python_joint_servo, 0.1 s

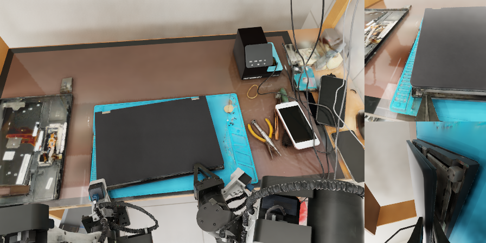R joints 72 116 20 70 53 114, 227 -38 40, 92 28 -26, -26 -4 -96, 12. L joints -79 97 16 -14 -65 -93, 175 207 15, 88 21 -43, 22 -98 -4, 0. Camera -3 13 718, 49 -2 -87, -4 -100 0
right.servo_j([1.260, 2.028, 0.349, 1.225, 0.918, 1.982])
right.gripper.move(0.012)
left.servo_j([-1.381, 1.687, 0.274, -0.251, -1.128, -1.628])
left.gripper.move(0.000)

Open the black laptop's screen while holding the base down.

right.servo_j([1.302, 1.977, 0.326, 1.113, 0.959, 2.032])
right.gripper.move(0.006)
left.servo_j([-1.321, 1.657, 0.252, -0.097, -1.192, -1.486])
